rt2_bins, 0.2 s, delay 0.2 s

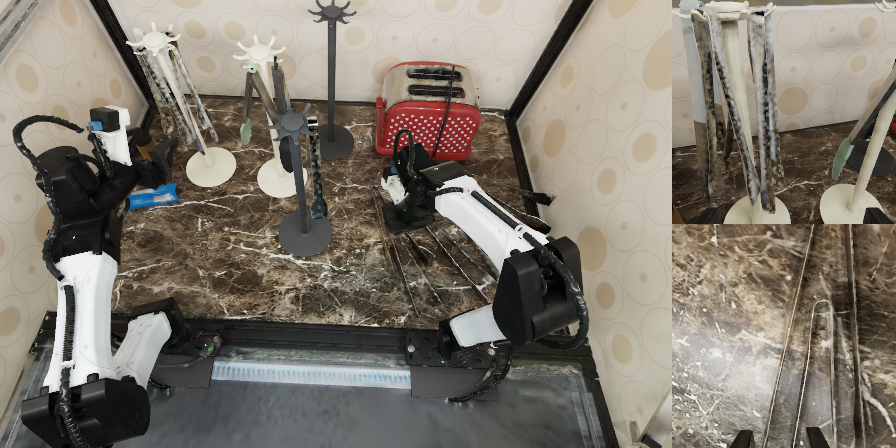R 256 -175 106, 15 19 -97, 37 -92 -12, 27. L 301 310 322, 96 -25 -14, -25 -97 1, 72. Camera -158 -40 862, 48 0 -88, 4 -100 2

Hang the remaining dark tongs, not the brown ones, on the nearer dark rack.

0 128 126 125 123 132 126 179 128 128 128 128 128 128 52
